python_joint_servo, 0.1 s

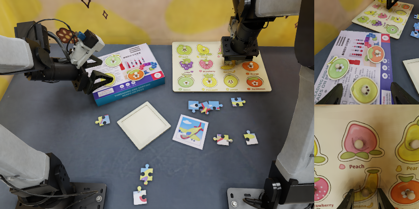R joints 5 120 83 -41 1 3, 435 -207 23, 21 0 -98, 2 -100 1, 35. L joints 14 91 42 -14 52 58, 331 185 87, 45 -69 -56, -84 -54 -2, 73. Camera -84 0 564, 54 5 -84, 4 -100 -3
right.servo_j([0.082, 2.094, 1.453, -0.717, 0.021, 0.058])
right.gripper.move(0.035)
left.servo_j([0.241, 1.589, 0.725, -0.248, 0.901, 1.021])
left.gripper.move(0.073)

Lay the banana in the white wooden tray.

right.servo_j([0.082, 2.098, 1.454, -0.709, 0.017, 0.079])
right.gripper.move(0.036)
left.servo_j([0.241, 1.556, 0.757, -0.260, 0.899, 1.023])
left.gripper.move(0.075)
